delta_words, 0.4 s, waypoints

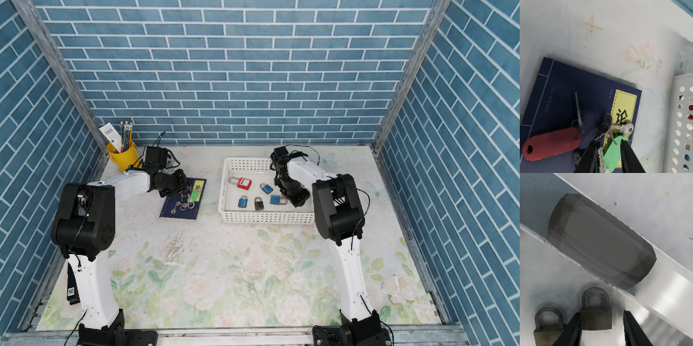R 145 850 587, 26 95 16, 55 -1 -84, 41. L -260 815 622, 31 81 51, 88 -45 18, 23. Camera 868, 1 77 64, 100 -1 0

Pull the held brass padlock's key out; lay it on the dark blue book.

R left 1 up 62 away 1 tipaway 0 close 1 L left 9 up 55 near 29 tipaway 0 open 1
